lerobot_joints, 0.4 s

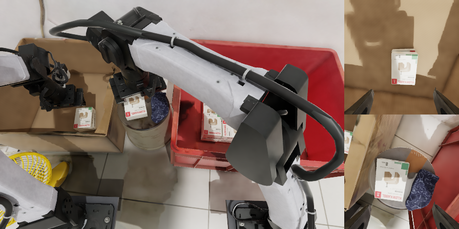R joints 50 130 123 -72 6 27, 321 104 281, 19 9 -98, 40 -92 -1, 84. L joints 18 112 64 -33 2 9, 350 372 149, 17 3 -99, 15 -99 0, 83. Camera 46 6 730, 43 1 -90, 3 -100 0
{"right_j1.pos": 50.4, "right_j2.pos": 129.7, "right_j3.pos": 122.8, "right_j4.pos": -72.4, "right_j5.pos": 5.9, "right_j6.pos": 26.7, "right_grip.pos": 91, "left_j1.pos": 18.4, "left_j2.pos": 112.1, "left_j3.pos": 64.0, "left_j4.pos": -32.9, "left_j5.pos": 1.7, "left_j6.pos": 9.4, "left_grip.pos": 90}

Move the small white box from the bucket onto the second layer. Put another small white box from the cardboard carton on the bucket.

{"right_j1.pos": 53.4, "right_j2.pos": 137.8, "right_j3.pos": 131.5, "right_j4.pos": -73.4, "right_j5.pos": 10.0, "right_j6.pos": 37.6, "right_grip.pos": 92, "left_j1.pos": 18.9, "left_j2.pos": 117.7, "left_j3.pos": 60.5, "left_j4.pos": -24.6, "left_j5.pos": 2.4, "left_j6.pos": 11.1, "left_grip.pos": 91}
